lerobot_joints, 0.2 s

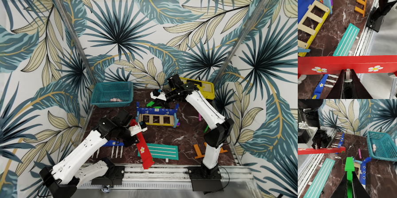R joints 31 110 118 -67 -49 -59, 314 30 311, -10 82 -56, 98 19 10, 8. L joints -37 59 64 -73 23 22, 128 122 223, 2 -53 -85, -90 -38 21, 17. Camera -114 68 893, 63 -1 -78, 0 -100 2
{"right_j1.pos": 30.7, "right_j2.pos": 109.9, "right_j3.pos": 118.3, "right_j4.pos": -67.2, "right_j5.pos": -48.9, "right_j6.pos": -58.8, "right_grip.pos": 8, "left_j1.pos": -37.4, "left_j2.pos": 59.1, "left_j3.pos": 64.1, "left_j4.pos": -72.7, "left_j5.pos": 23.5, "left_j6.pos": 21.7, "left_grip.pos": 18}

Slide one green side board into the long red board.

{"right_j1.pos": 33.1, "right_j2.pos": 114.8, "right_j3.pos": 120.9, "right_j4.pos": -69.3, "right_j5.pos": -53.5, "right_j6.pos": -61.2, "right_grip.pos": 0, "left_j1.pos": -37.4, "left_j2.pos": 59.1, "left_j3.pos": 64.1, "left_j4.pos": -72.7, "left_j5.pos": 23.5, "left_j6.pos": 21.7, "left_grip.pos": 0}
